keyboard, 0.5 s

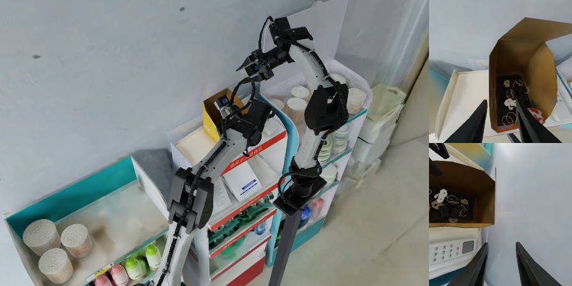R 94 765 1027, -79 61 8, -48 -68 56, 44. L 30 848 865, -39 53 75, 84 -13 53, 45. Camera 1097, 0 73 68, 100 0 0

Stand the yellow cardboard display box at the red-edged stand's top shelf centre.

L> f1
